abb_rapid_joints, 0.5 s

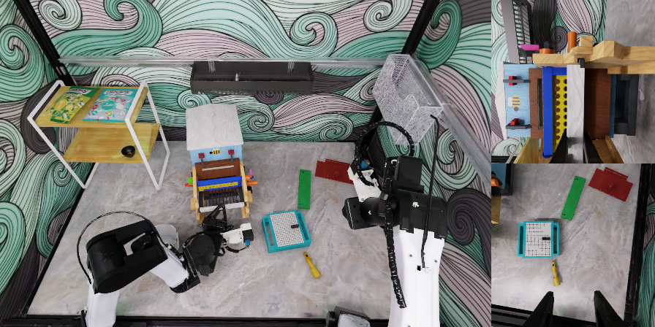R joints -13 64 80 -78 -12 -21, 234 -326 287, 52 9 -85, 18 -98 0, 39. L joints -56 116 35 80 -47 89, 330 14 135, 98 -19 0, 0 0 -100, 14. Camera -124 -68 885, 65 1 -76, 1 -100 0
T_ROB_R: MoveAbsJ [-13.2,64.0,80.4,-78.1,-11.9,-21.0], vmax, fine, tool0;
T_ROB_R: g_MoveTo 39.1;
T_ROB_L: MoveAbsJ [-56.3,116.0,34.8,80.3,-46.6,89.4], vmax, fine, tool0;
T_ROB_L: g_MoveTo 13.6;

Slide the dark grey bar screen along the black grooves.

T_ROB_R: g_MoveTo 38.7;
T_ROB_L: MoveAbsJ [-53.6,117.0,36.7,79.4,-43.9,89.2], vmax, fine, tool0;
T_ROB_L: g_MoveTo 0.0;
